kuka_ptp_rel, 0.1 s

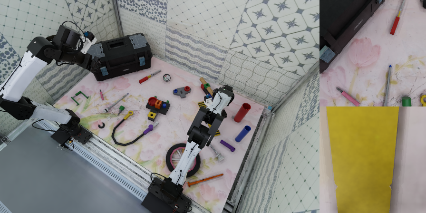R joints -1 134 112 -65 0 -50, 464 -308 28, 3 1 -100, 76 -65 2, 65. L joints -11 63 89 -75 -8 -8, 257 284 340, 66 0 -75, 0 -100 0, 91. Camera -131 -339 964, 46 30 -84, 54 -84 0

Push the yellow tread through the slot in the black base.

R: PTP_REL {A1 0.03, A2 0.07, A3 -0.24, A4 0.31, A5 0.05, A6 0.30}
R: GRIP(64.5)
